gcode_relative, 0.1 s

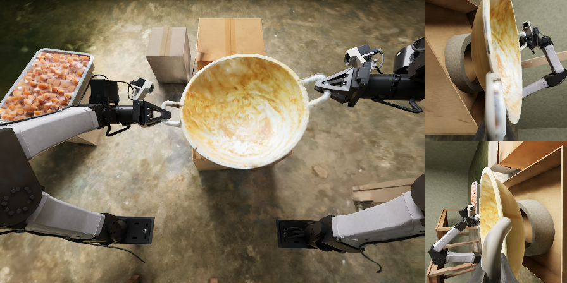R 398 -283 388, 34 86 -38, 2 -41 -91, 11. L 351 157 300, 10 -99 -14, -25 -16 95, 12. Camera 93 2 762, 34 2 -94, 2 -100 -1

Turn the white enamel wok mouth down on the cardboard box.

T1 G91 G1 X0.3 Y0.1 Z-0.4 A0.0 B0.0 C0.0 S0.6
T2 G91 G1 X0.0 Y0.0 Z0.0 A0.0 B0.0 C-0.3 S0.4
